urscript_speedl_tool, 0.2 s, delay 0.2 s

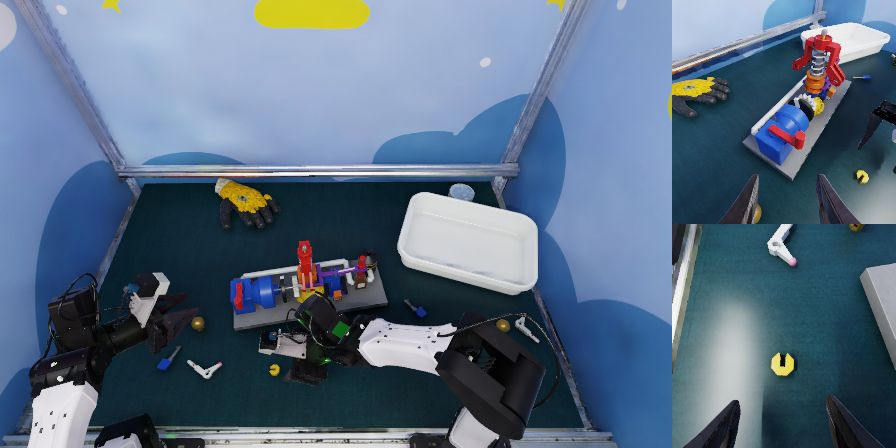R -99 832 296, -64 77 1, 2 0 100, 61. L -295 685 355, 65 38 66, 71 1 -71, 42. Camera 883, 0 77 64, 100 0 0

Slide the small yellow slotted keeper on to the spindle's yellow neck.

speedl(in_tool([0.003, 0.005, 0.039, -0.01, 0.01, 0.02]), a=5) # right
rq_move(139) # right
speedl(in_tool([0.000, 0.000, 0.000, 0.00, 0.00, 0.00]), a=5) # left
rq_move(145) # left
